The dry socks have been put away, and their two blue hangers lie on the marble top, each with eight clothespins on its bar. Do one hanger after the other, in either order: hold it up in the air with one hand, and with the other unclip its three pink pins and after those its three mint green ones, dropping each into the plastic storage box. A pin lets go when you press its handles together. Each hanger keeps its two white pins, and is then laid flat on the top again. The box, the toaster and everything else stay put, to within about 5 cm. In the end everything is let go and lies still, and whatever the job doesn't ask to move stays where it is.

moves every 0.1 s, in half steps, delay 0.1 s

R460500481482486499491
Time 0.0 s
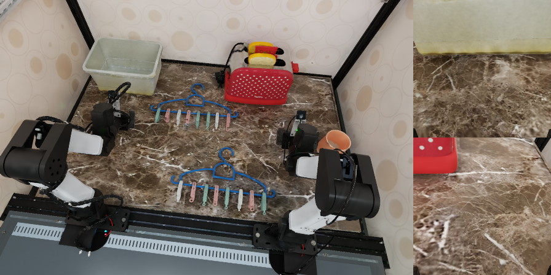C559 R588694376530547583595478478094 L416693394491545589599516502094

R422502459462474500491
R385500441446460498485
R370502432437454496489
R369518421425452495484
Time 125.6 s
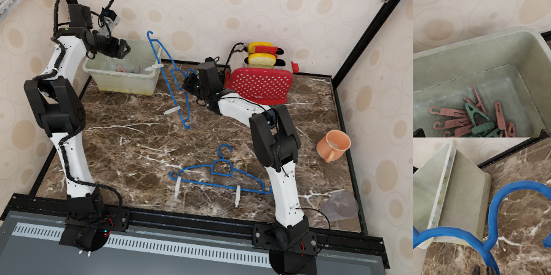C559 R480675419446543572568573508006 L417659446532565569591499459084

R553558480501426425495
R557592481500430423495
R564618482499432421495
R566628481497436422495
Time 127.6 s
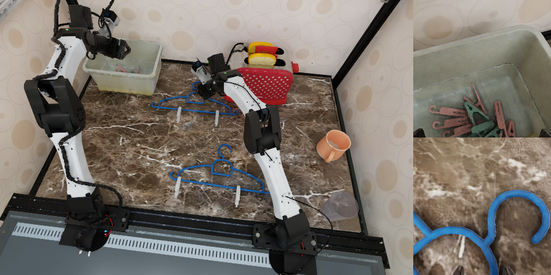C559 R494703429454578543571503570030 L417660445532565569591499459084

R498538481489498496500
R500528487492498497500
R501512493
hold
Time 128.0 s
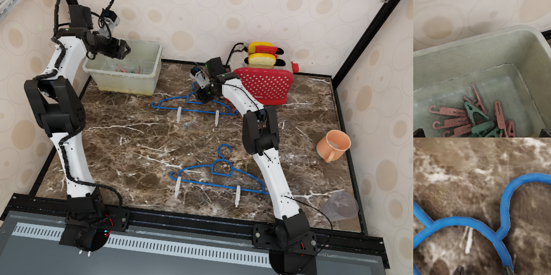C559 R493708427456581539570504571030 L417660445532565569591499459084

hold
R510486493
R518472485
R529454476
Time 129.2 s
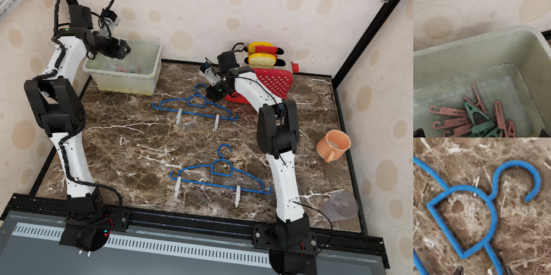C559 R504695417458583537571505571030 L417660445532565569591499459084

R504466498504498505500
R501462502505498506500
R500458504507498506500
R498458505507498506500
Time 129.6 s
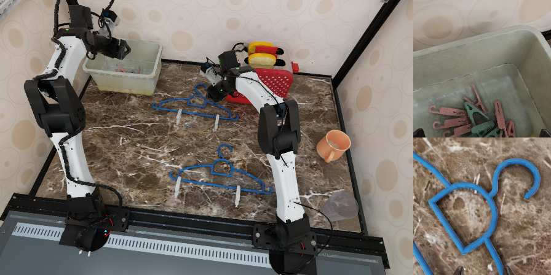C559 R505694416458583536570505571030 L417660445532565569591499459084

R498460505509500505500
R498466505508500503500
R501478506505500502500
R501496506
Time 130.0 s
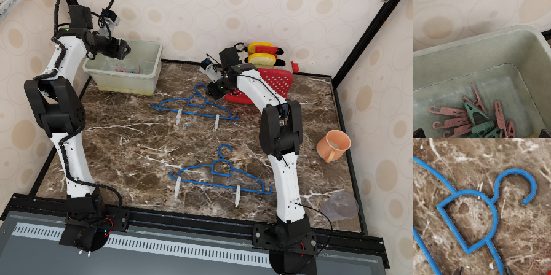C559 R504688416455581538570505572030 L417660445532565569591499459084

R500508504
R500508504
R500508504
R500508504
R500508504
R500508504
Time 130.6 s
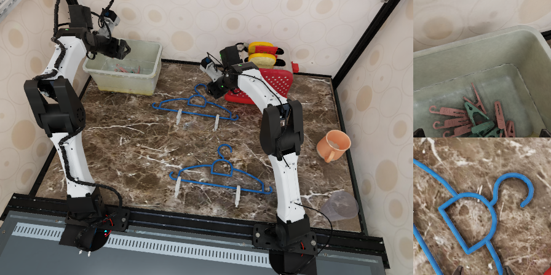C559 R504687416455580539570504572030 L417660445532565569591499459084

R501512502
R500514500
R502516499
R502516499
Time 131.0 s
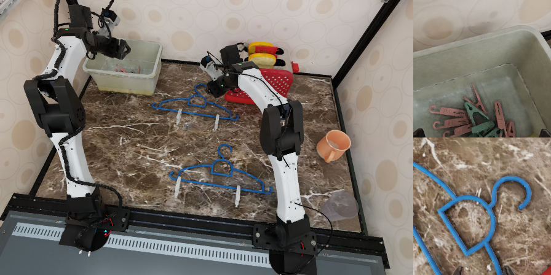C559 R504686416455580539570504572030 L417660445532565569591499459084

R502512499
R500508500
hold
hold
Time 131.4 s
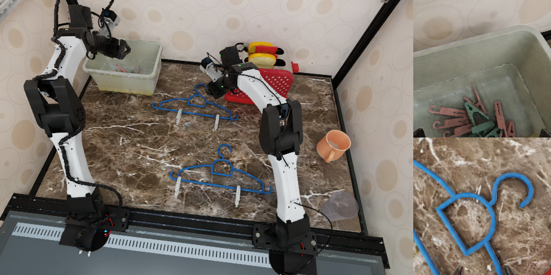C559 R504688416455581538570505572030 L417660445532565569591499459084

hold
hold
hold
hold
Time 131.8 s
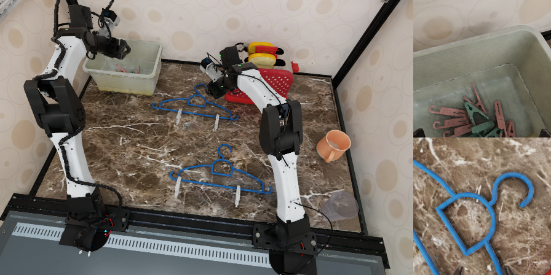C559 R504688416455581538570505572030 L417660445532565569591499459084

hold
hold
hold
hold
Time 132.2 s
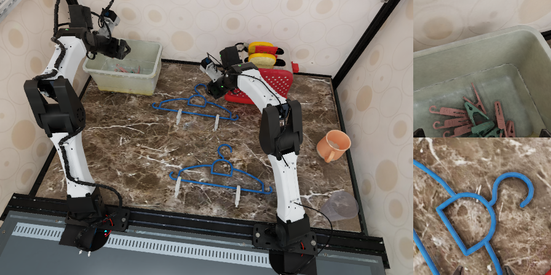C559 R504688416455581538570505572030 L417660445532565569591499459084

hold
hold
hold
hold
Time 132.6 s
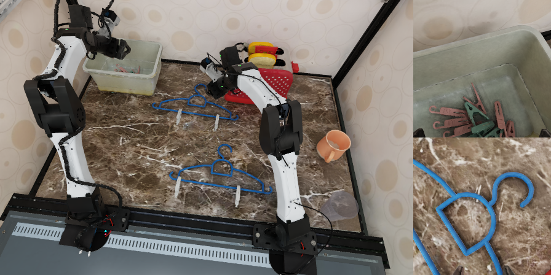C559 R504688416455581538570505572030 L417660445532565569591499459084

done
